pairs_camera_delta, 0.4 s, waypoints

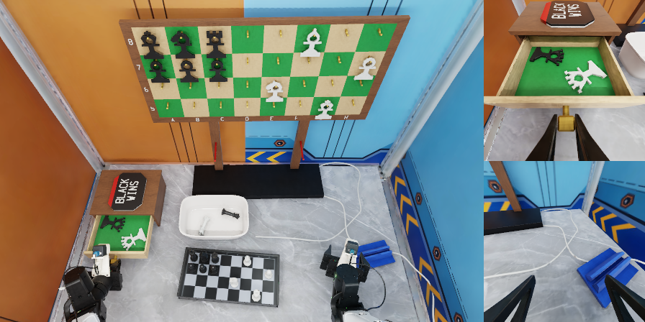R 334 295 1067, 30 -50 81, 95 21 -23, 94. L -407 327 1055, 1 -33 94, 100 0 -2, 25. Camera 1129, -1 -57 -82

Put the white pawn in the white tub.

R: position x=+0 y=+0 z=+0 | L: position x=+0 y=-1 z=-1 rotation rx=+0.5 ry=+0.0 rz=-0.1 grip=+14
